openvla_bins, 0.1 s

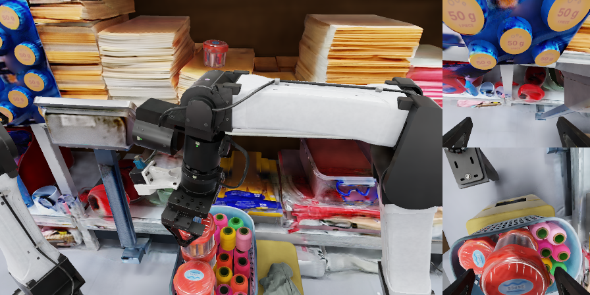R -52 134 478, -16 81 56, 26 -51 82, 88. L -552 -62 611, 9 3 100, 100 -3 -9, 95. Camera 305, -2 -85 -53

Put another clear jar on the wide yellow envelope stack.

121 124 128 133 119 144 242 128 128 128 128 128 128 255
